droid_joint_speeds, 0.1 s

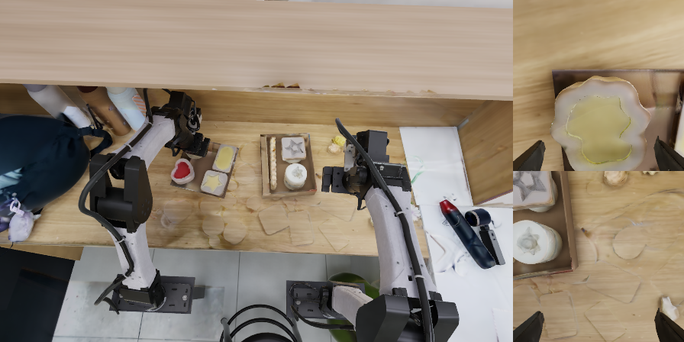R joints -5 79 67 -58 0 -2, 303 -266 163, 34 -1 -94, -3 -100 0, 91. L joints -6 124 95 -50 2 6, 457 192 43, 20 -5 -98, -22 -98 1, 91. Camera 20 -33 852, 41 1 -91, 3 -100 1

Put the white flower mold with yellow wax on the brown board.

[0.00, 0.00, 0.00, 0.00, 0.00, 0.00, 0.00, 0.11, -0.91, -0.86, 0.02, -0.05, -0.13, 0.00]
